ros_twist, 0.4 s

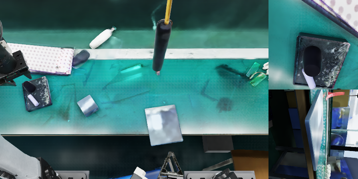R 75 -101 13, 97 -11 -20, 19 -5 98, 58. L 309 365 93, -2 0 -100, 49 -87 -1, 48. Camera 3 -2 720, 40 1 -92, 0 -100 -1

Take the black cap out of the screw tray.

right_twist: {linear: {x: 0.010, y: 0.001, z: -0.028}, angular: {x: -0.02, y: -0.10, z: 0.01}}
right_gripper: {position: 0.056}
left_twist: {linear: {x: 0.000, y: 0.000, z: 0.000}, angular: {x: 0.00, y: 0.00, z: 0.00}}
left_gripper: {position: 0.048}
